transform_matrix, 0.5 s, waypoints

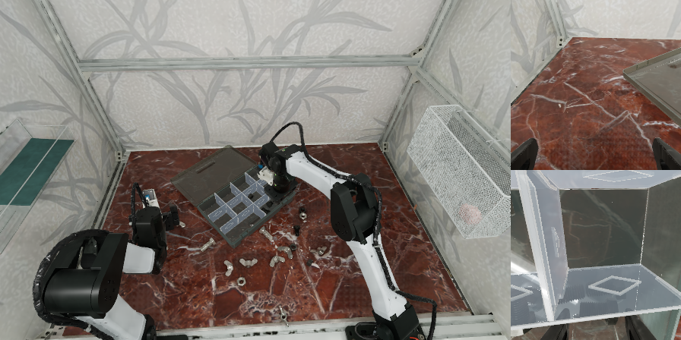R 442 -73 35, 16 -2 -99, 62 -77 12, 45. L 384 342 81, 90 27 -35, 27 -96 -7, 93. Camera -120 36 816, 67 -3 -74, -5 -100 0
right matrix: 0.765 0.623 0.165 0.442 0.633 -0.774 -0.017 -0.073 0.117 0.117 -0.986 0.035; gripper: 0.045
left matrix: 0.355 0.266 0.896 0.384 0.028 -0.961 0.274 0.342 0.934 -0.072 -0.349 0.081; gripper: 0.093

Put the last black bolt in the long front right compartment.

right matrix: 0.797 0.585 0.151 0.434 0.594 -0.805 -0.013 -0.073 0.114 0.100 -0.988 0.099; gripper: 0.042
left matrix: 0.355 0.266 0.896 0.384 0.027 -0.961 0.274 0.342 0.935 -0.073 -0.348 0.081
